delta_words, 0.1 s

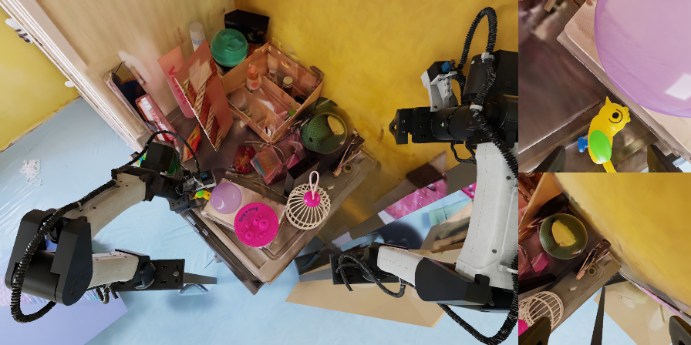R 336 535 318, -4 87 49, 100 1 7, 94. L -184 824 251, 46 88 10, 26 -3 -97, 63. Camera 849, 0 93 36, 100 0 0

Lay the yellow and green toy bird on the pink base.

L right 4 down 7 away 4 tipaway 1 close 4
